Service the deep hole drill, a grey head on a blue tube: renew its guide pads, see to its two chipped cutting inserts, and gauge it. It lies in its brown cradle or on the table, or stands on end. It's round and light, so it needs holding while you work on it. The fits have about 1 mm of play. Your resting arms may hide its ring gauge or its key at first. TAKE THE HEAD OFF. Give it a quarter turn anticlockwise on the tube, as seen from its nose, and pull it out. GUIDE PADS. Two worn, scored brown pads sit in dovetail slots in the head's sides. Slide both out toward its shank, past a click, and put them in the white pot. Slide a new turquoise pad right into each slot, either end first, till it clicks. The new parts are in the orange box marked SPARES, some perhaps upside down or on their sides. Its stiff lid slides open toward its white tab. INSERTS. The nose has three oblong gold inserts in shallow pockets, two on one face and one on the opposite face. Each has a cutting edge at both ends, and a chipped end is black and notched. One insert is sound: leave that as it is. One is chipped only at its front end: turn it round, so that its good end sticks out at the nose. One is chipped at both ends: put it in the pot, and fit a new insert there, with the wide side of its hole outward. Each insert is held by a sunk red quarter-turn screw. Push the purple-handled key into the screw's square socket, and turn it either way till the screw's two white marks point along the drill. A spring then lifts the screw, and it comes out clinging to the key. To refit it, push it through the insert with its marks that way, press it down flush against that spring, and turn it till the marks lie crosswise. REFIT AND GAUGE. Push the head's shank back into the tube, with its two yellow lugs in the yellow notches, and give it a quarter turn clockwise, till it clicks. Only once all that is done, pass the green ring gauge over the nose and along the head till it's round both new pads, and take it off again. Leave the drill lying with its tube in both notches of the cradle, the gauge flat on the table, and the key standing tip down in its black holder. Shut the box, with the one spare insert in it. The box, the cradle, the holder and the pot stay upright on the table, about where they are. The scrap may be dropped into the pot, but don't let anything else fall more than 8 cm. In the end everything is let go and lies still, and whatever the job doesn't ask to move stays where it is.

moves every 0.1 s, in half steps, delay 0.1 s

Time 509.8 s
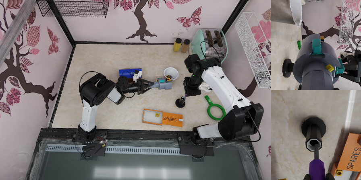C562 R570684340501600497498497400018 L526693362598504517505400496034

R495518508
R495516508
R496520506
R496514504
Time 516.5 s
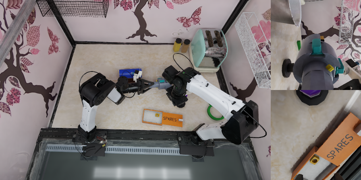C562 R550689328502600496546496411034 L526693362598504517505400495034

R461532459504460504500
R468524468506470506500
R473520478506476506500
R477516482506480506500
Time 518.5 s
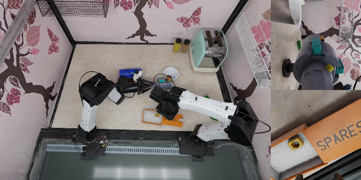C562 R540700315500600498577498436034 L526693362598504517505400495034

hold
hold
R502506500498500498466
R502512500498500496466
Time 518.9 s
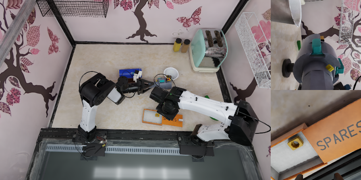C562 R540700315500600498577499436024 L526693362598504517505400495034

R502522500498500496487
R500530500
R500542500
R498548502
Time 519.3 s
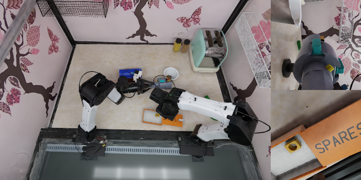C562 R540703314501600498577497436000 L526693362598504517505400495034

R498550504
R494550506
R493542508
R493536508
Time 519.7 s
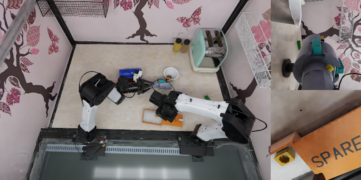C562 R541711314503600497577496436000 L526693362598504517505400495034

R496528506500500500500
R498524502
R504520500498500496500
R506518496496500494500
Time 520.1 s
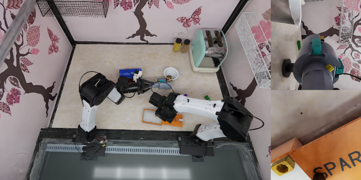C562 R541714314502600497577497436000 L526693362598504517505400495034

R510518495497500492500
R512522493495500492500
R515524491495500490500
R519526489493502489500
R512524493495502492500
R508522497495502492500
R504520496494500494500
R500520498496502496500
R496520500
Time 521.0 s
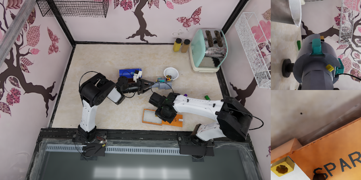C562 R541714314502600497577497436000 L526693362598504517505400495034

R490520503498500500500
R484518505498500502500
R482518505500500504500
R474518506
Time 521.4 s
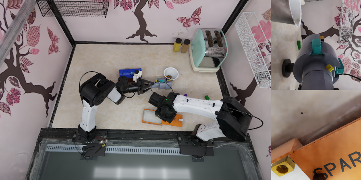C562 R540714314502600497577496436000 L526693362598504517505400495034

R465518508
R453520511
R445522512
R439522512
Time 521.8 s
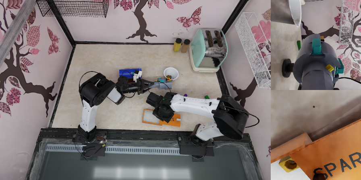C562 R537714315502600497578497438000 L526693362598504517505400495034

R439524512500506504500
R439526512500506502500
R439526512498506502500
R439528512498506500500
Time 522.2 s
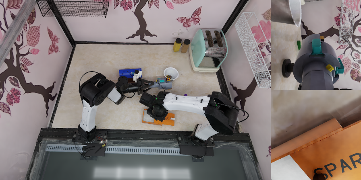C562 R528714316501600498579498438000 L526693362598504517505400495034

R441530510498506500500
R445532510498506498500
R451532509498506496500
R463534508498506496500
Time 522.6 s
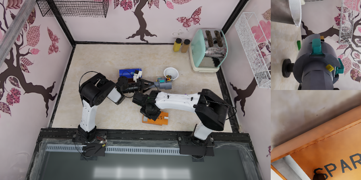C562 R518714318499600498579499438000 L526693362598504517505400495034

R474534506496506494500
R482536503497506492500
R482536503497506492500
R486536503497506492500
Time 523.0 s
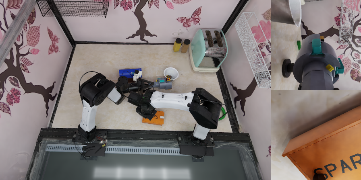C562 R513714318498600498579500438000 L526693362598504517505400495034

R488538503497506492500
R490538501497506492500
R488538503496504494500
R484538503498504496500
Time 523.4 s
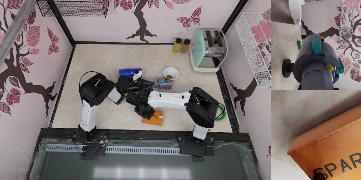C562 R512714319501600497578498437000 L526693362598504517505400495034

R484538503
R486538503
R488536501
R490534501
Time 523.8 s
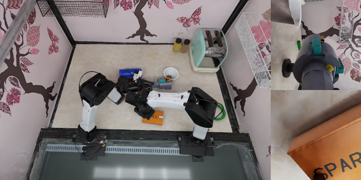C562 R512714319502600498578497437000 L526693362598504517505400495034

R488534501
R488534501
R490536501
R488534501
R490536501
R488534501
R488534501
R488534501
R492534499
R496534500
R504532498496504496500
R512528495497504492500
R512522497497504492500
R512518497498504494500
R504508500500504498500
R500500504
R500484504500504500500
R502470502
R520450495
R537432490
R557422482
R576430475
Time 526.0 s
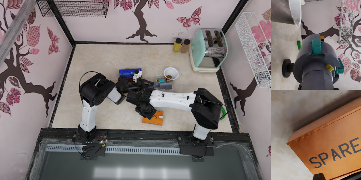C562 R514708318500600499578499437000 L526693362598504517505400495034

R574456475496504494500
R557478482495504490500
R541492489495502490500
R533496490497502490500
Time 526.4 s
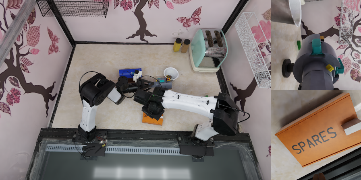C562 R522700314499600499577500437000 L526693362598504517505400495034

R531494492497502492500
R522492495498502494500
R518494499
R510498503500502498500
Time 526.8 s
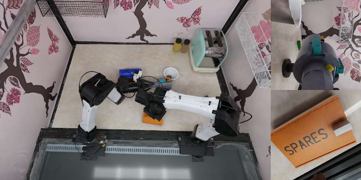C562 R524699313501600498578498437000 L526693362598504517505400495034

R506498504
R506498504
R504496504
R504496504
R504496504
R504496504
R504496504
R504496504
R504498504
R504498504
R502496502
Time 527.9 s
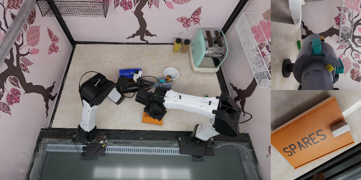C562 R525699313501600498577497436000 L526693362598504517505400495034

hold
hold
R498498502
R496498502
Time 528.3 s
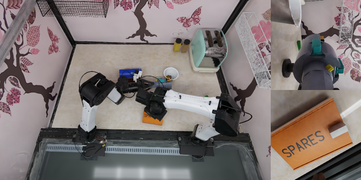C562 R525699313502600498577497436000 L526693362598504517505400495034

R496498502
R496498502
hold
hold
hold
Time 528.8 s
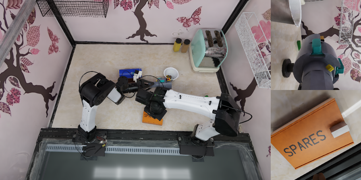C562 R525699314502600498577497436000 L526693362598504517505400495034

R506496500498500506540
R512492499495502512540
R524480500490504525540
R532476494484504535540
R532468494479502543540
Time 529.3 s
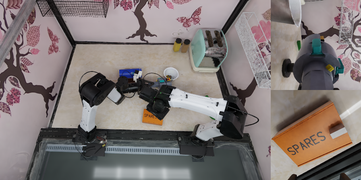C562 R528696315494600498575503434057 L526693362598504517505400495034

R524464494477500549528
R514458497475496550512
R508456499473494552500
R500450502473492552500
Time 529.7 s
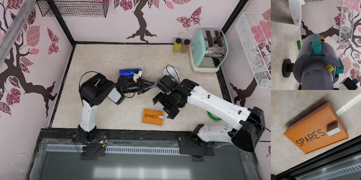C562 R534688319471595493567515428094 L526693362598504517505400495034

R492442503472492556500
R481426511474492558500 L494496496502498498490
R473416518476492563500 L487492491
R466416522476492561500 L466480476508496499490
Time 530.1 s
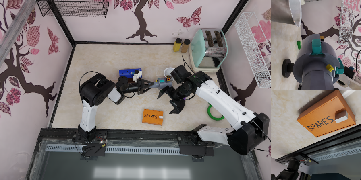C562 R536679323449585485560523423094 L525693362598504517505400496034

R464418524476494559500 L446462462514496497490
R467432514481494549500 L448456467518496493490
R467434516481496545500 L446446470525496492490
R465434520481496543500 L444448466527496492490
